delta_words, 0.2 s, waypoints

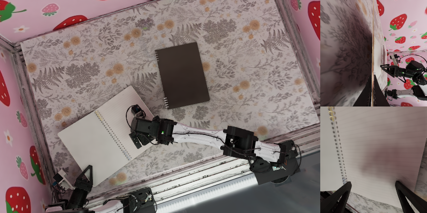R -68 1390 52, -38 92 -1, 77 33 54, 95. L -276 1364 -92, 28 30 91, 29 -93 21, 4. Camera 1422, 0 99 11, 100 0 0

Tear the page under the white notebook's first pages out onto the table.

R right 6 down 7 away 1 cw 1 tipright 2 L right 2 down 2 near 1 tipnear 1 cw 1 tipleft 1 close 4
